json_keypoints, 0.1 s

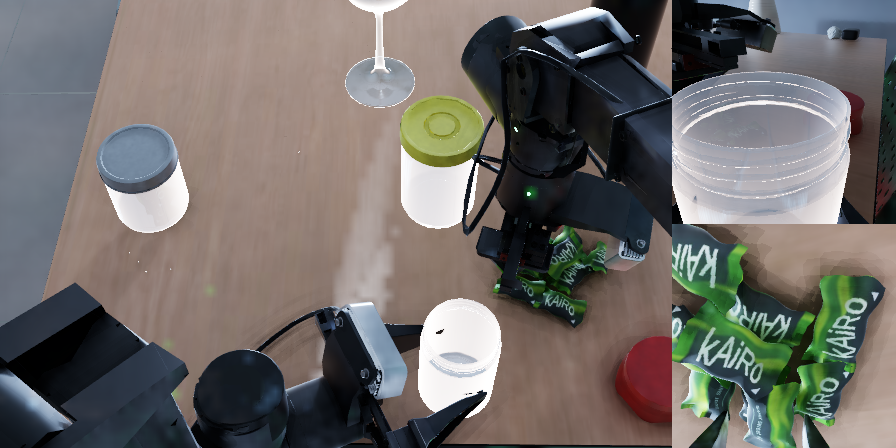R 460 -105 27, 3 2 -100, -96 29 -2, 36. L 334 -41 43, 43 -90 -3, -90 -43 -2, 63. Camera -1 5 705, 58 6 -81, 4 -100 -5
{"right": {"points": [456.8, -107.0, 147.0, 486.7, -113.1, 27.6, 432.9, -96.5, 26.6]}, "left": {"points": [282.7, 67.1, 47.2, 296.6, -59.0, 42.5, 371.4, -23.7, 43.9]}}

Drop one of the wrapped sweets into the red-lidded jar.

{"right": {"points": [455.1, -108.8, 145.6, 483.1, -116.9, 25.9, 429.9, -99.9, 25.3]}, "left": {"points": [282.3, 67.6, 45.8, 314.8, -49.7, 39.3, 353.1, -31.4, 39.5]}}
